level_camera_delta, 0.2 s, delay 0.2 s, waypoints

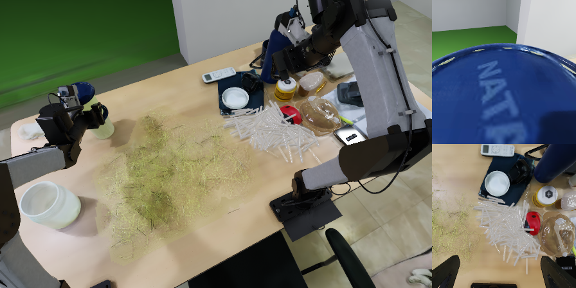R 192 432 499, -21 88 42, 91 2 42, 92. L -437 601 520, -11 30 95, 99 -1 11, 78. Camera 742, -1 85 52, 100 1 0

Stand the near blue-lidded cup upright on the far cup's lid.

L500503500499500500495
